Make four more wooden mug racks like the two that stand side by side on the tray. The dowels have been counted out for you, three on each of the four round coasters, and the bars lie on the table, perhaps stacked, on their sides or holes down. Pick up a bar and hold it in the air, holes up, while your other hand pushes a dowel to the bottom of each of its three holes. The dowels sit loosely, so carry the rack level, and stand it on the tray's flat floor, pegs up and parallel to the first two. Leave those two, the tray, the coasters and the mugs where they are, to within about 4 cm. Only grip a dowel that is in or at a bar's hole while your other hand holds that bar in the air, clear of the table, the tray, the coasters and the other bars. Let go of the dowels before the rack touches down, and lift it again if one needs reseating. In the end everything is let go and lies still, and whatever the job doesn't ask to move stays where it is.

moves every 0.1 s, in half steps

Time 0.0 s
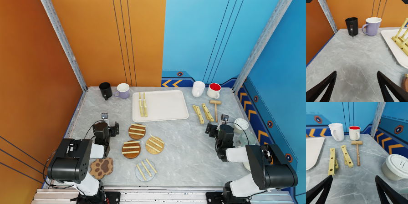C550 R600695375523538590597498476093 L435698380485541590599509513093

R484500508494490501460 L513474489493510504460
R469502513489480501460 L525450479487522504460
R464498518489476501460 L529436477486526507460
R455494527490472503480 L535430476482530509474
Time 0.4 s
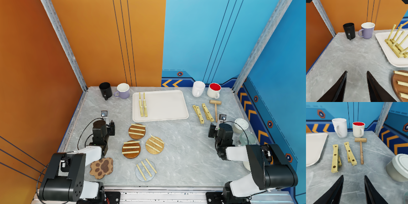C550 R597697376516544588599497484040 L437688378491542591599511505039

R447496529488468504489 L535450467471534510483
R449498528490470503500 L532470462467532510500
R437512530486466503500 L538468454465536511500
R423530530481462503500 L543468447462538513500
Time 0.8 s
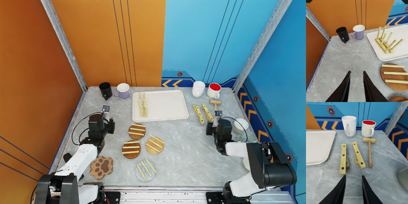C550 R591697380504549587600498497034 L442678374503550586598515488029

R436526523485468501500 L536482455469532509500
R458512514492480502500 L541484448470534511500
R479500506498490501500 L548496440466540513500
R486494507500494500500 L559496435464546513500
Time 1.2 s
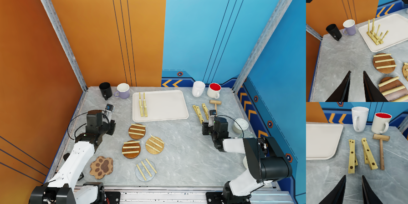C550 R586701382495554584600500506034 L448675368513562577594517471029

R488492508 L566490431468550512500
R489492510 L567498428468550512500
R493492508 L564504423466550513500
R496496504 L565502425466550513500
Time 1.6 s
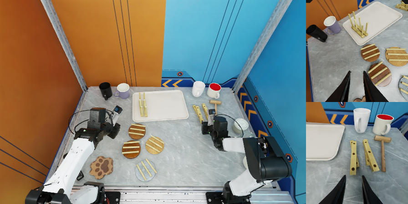C550 R584700383494554584600499508034 L456673361524572565585516451029

L563500426466550513500
L563504424466550513500
L560506423466548513500
L539504440473534509500
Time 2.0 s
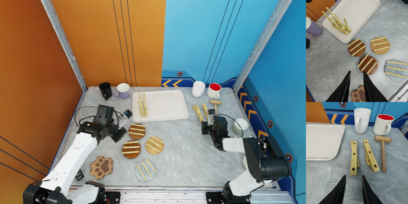C550 R584700383494554584600499508034 L467673352533583545568512428029

L535502445475532508500
L532500448477530507500
L537498448479530506500
L527496460484524504500
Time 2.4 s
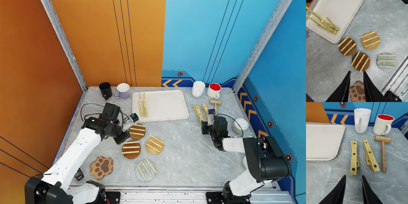C550 R584700383494554584600499508034 L472673346535588533557507418029

L520496463484520504500
L517496467486518503500
L521494467486518503500
L520496468487516502500
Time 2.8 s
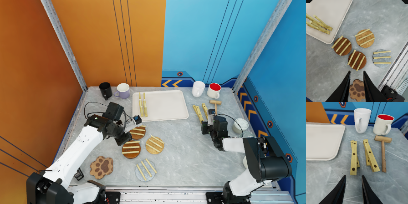C550 R584700383494554584600499508034 L475674343535590525551504414029

L519494470487516502500
L517494471489514501500
L518494473489514501500
L514494475489512501500
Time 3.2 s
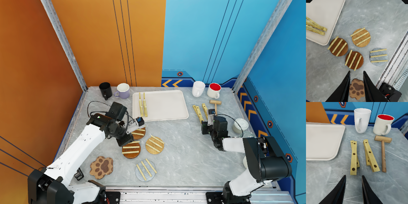C550 R584700383494554584600499508034 L477674341535591521546502411029

L510492479491510500500
L505494484493508499500
L504494485495506498500
L504494487495504498500
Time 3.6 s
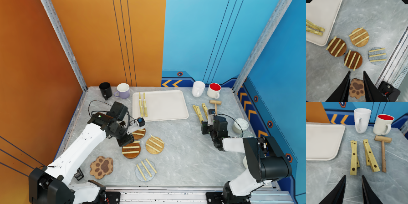C550 R584700383494554584600499508034 L478673340535592519545501411029

L504494487495504498500
L504494489
L503496492
L502498495
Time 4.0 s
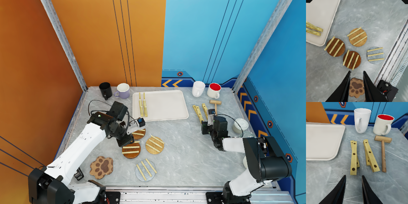C550 R584700383494554584600499508034 L478673339536592517544499410029

hold
hold
hold
hold
R496510513503498501500 L514514506501514506500
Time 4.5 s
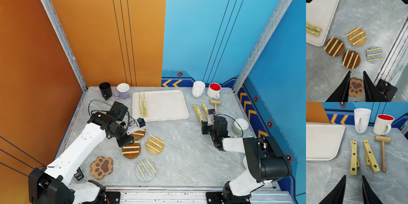C550 R584700383494554584600499508034 L478673338536592515542498409029

R494522528 L527528509502528513500
R492528533504498500500 L536540513503540519500
R490520534508498498500 L534544519505542520500
R493508530511498499500 L532540524510544520500
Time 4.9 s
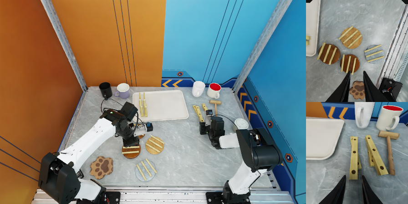C550 R583707386493556582600499509034 L484678338532595506527497404029

R494504528511498499500 L530538525513544521500
R498498519511498499500 L532540524513546521500
R499492512509498500500 L532542524511546521500
R500488509509500500500 L530542525509546522500
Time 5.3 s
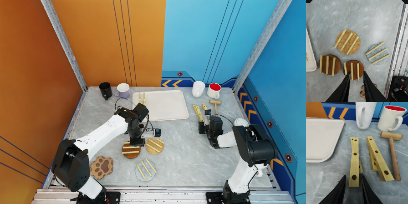C550 R583709389493554584600499509034 L491686340523597500500500400029

R501490506507500501500 L530542525509546522500
R502492504 L528542524509546522500
R501494502 L527544522509546522500
L524542521509544522500
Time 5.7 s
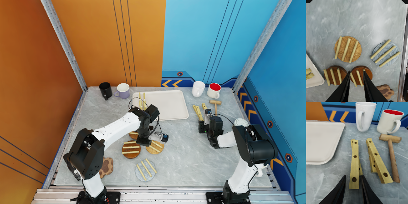C550 R583707389492552585600499509034 L498693343514599498476502403029

L520538517508540521500
L514530515507534519500
R501504497 L504520512506522513500
R503504496 L499516512504518513500
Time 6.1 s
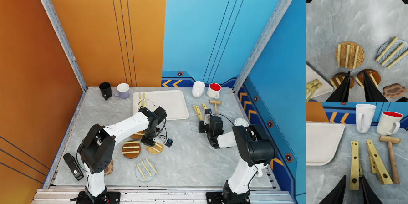C550 R582707390492551586600499510034 L502697344508600498460502408029

R502506495 L498516510504514512500
R502506495 L502518508502514513500
R500506496 L499522503500514513500
R501504497 L497520504501514515500
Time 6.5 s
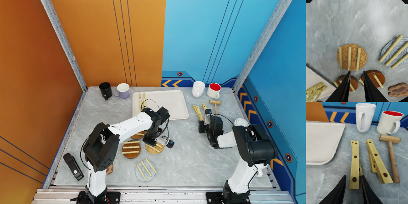C550 R582707389492552585600499510034 L504699346505600499453502412029

L497520504501514515500
L492516502502512513500
L487512500501508511500
L483508497500504509500
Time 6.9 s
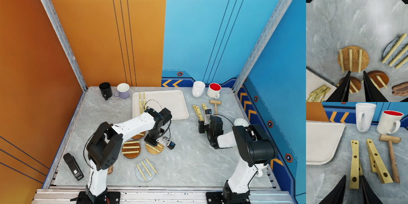C550 R582707389492552585600499510034 L506700346503600500448502415029

L483508497500500509500
L483508497500500509500
L483508497499500507500
L487508496497500508500
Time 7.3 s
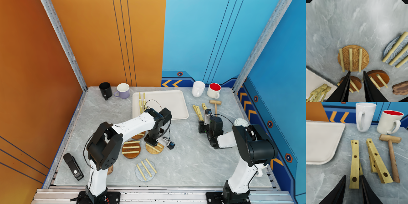C550 R582707389492552585600499510034 L505700347502600501447502415029

L488508495496500506500
L488508495496498506500
L494506496
L496504497
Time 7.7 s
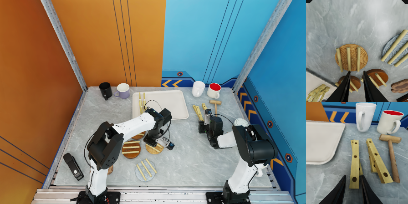C550 R582707389492552585600499510034 L504701346499600500447499415029

hold
hold
hold
hold
R500500500499500498466 L498524496
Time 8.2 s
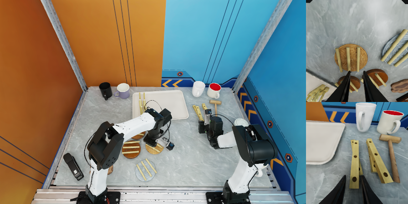C550 R582707389492552585600499510026 L504701346499600499447499415029

R500500500499500498466 L499548494502500499500
R500500500500500500484 L499564494
R500500500500500500484 L508566503504500496500
R499480498500500500484 L517540512508500494500
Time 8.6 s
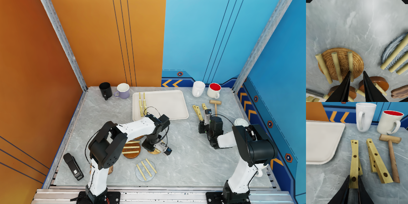C550 R582707389492552585600499510017 L501710343496600496448495415029

R498458496 L521518516509500491500
R486442485500492500490 L517514512506500495500
R475426477500484500490 L513508507504500496500
R457430463503474501490 L513502507504500496500
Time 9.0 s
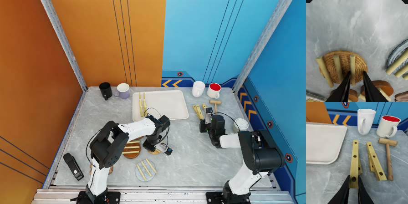C550 R581700387490552585599499513017 L502712344497600498448497415029

R440444447500466500490 L510498506504500496500
R448470454497472499490 L507498505
R446484451496470500490 L504498503
R449486452498470501490
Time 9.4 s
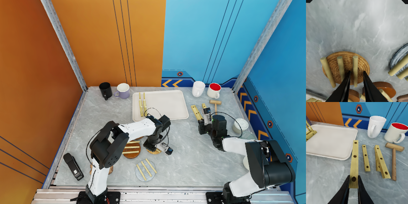C550 R575696381478553582596499526017 L503712345499600500448499415029

R447484448500470500490
R457478463503476501490
R463478471503478501490
R469484473503480501490
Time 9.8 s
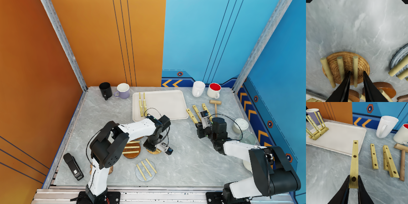C550 R569695375469553579593499537017 L503712345499600500448499415029

R468486471503482501490
R469484473503482501490
R471482479504484503490
R476482483505486502490
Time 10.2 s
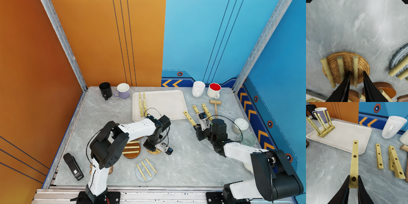C550 R566695372464554576590499543017 L503712345499600500448499415029

R477484480504488503490
R477484480504488503490
R479482484505488502490
R483482488505490502490
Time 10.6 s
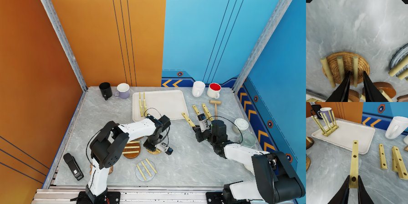C550 R564695370461553575588500547017 L503712345499600500448499415029

R486484494504494500490
R488484495504496503490
R489482496504496503490
R492482497
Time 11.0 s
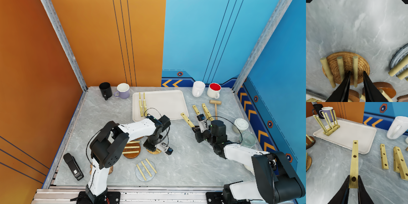C550 R563695369460554574588499548017 L503712345499600500448499415029

R492482497
R493482499
R495490498
R497496499
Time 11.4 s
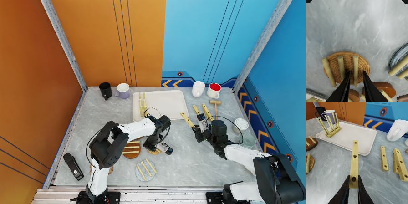C550 R563693369459552575587499549017 L503712345499600500448500415029

hold
hold
hold
L500500500500500500472
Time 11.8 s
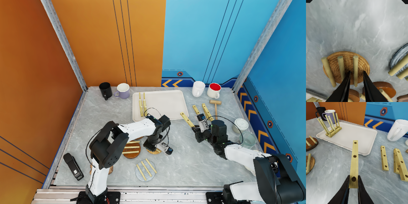C550 R563693369458552574587500549017 L503712345499600500448500415020

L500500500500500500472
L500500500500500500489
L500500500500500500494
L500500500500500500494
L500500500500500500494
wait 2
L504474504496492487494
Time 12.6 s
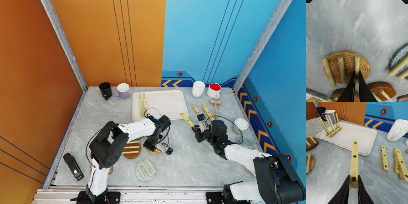C550 R563693369458552574587500549017 L503712345499600500448500415008

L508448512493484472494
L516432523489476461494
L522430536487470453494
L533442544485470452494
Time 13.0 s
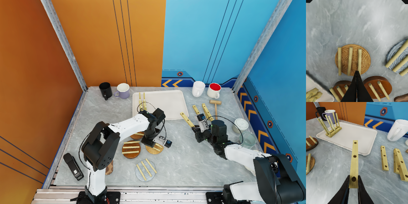C550 R563693369458552574587500549017 L504703348515599498458504409000

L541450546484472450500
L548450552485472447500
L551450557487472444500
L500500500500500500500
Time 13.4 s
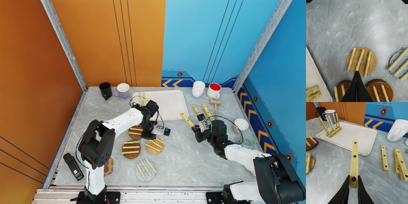C550 R563693369458552574587500549017 L506698354534594495473505404000

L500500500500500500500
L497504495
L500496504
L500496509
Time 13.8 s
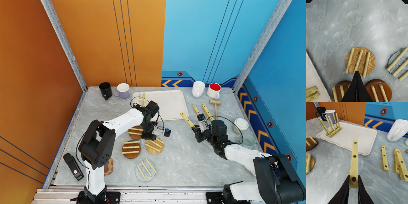C550 R563693369458552574587500549017 L506698352532595494471504404000

L500496509
L497500499504506509528
L495506489508512521528
L491508482511516530519
L494508483511518530500
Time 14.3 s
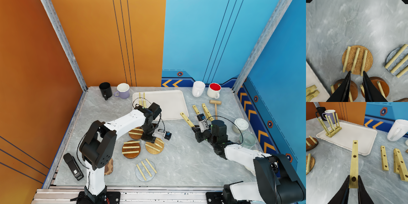C550 R563693369458552574587500549017 L505700350523597495467503406028

L493506490510514529500
L492504502508508521500
L494506501507508519500
L495510498506510521500
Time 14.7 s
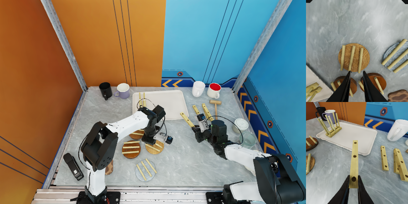C550 R563693369458552574587500549017 L504699348512599498462502407028

L497512495507512523500
L497512495504512522500
L497516499502508517500
L497516504500504513500
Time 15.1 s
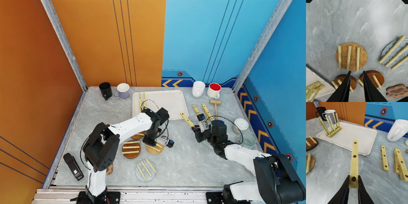C550 R563693369458552574587500549018 L503699346504600500458502409028

L499514507500502509500
L504512507501502506500
L505512506
L505512506
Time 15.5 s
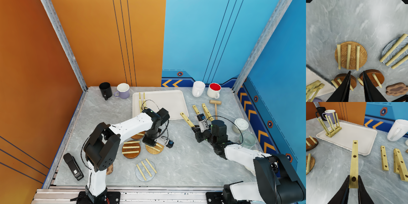C550 R563693369458552574587500549018 L503700346502600500457501410028

L504510504
L504506503
hold
hold
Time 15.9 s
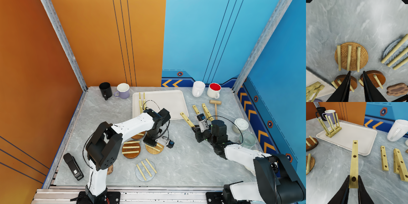C550 R563693369458552574587500549018 L503701347501600500457501410028

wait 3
L499520498
L499534494498502501500
L498544492497502504500
L498542492
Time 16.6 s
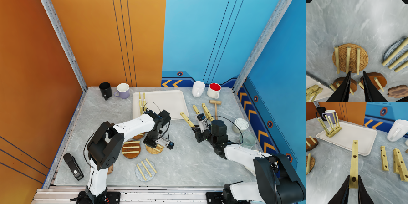C550 R563693369458552574587500549018 L503704346499600499456499410028

L498538496
L498532496
L496530497
L496530497
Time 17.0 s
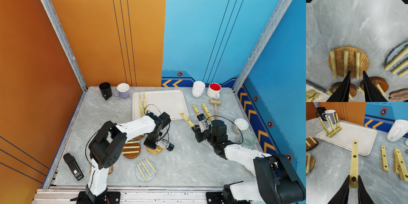C550 R563693369458552574587500549018 L503708346499600499456499410028

L498530496
L498530496
L498526496
L496520497
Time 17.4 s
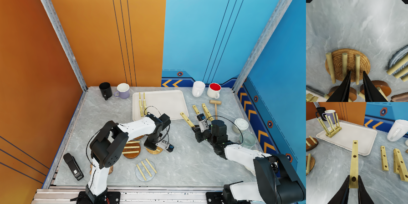C550 R563693369458552574587500549018 L503711346499600499456499410028

L496516497
L496512496
L496512496
L495512494
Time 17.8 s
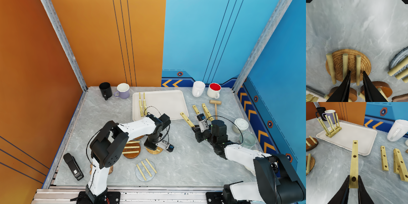C550 R563693369458552574587500549018 L504711346500600500456499410028

L495512494
L496510496
L497504499
hold
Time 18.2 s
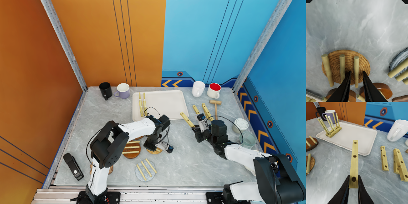C550 R563693369458552574587500549018 L503712345499600499456499410028

hold
hold
L500500500498500501473
L500500500498500501473
